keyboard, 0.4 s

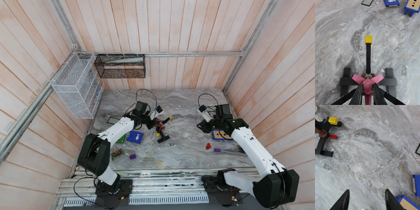R 266 702 420, -35 79 50, 81 0 58, 52. L -3 737 463, 66 67 33, 45 0 -89, 16. Camera 880, 0 78 63, 100 0 0

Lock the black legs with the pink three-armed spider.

L> f7 x16
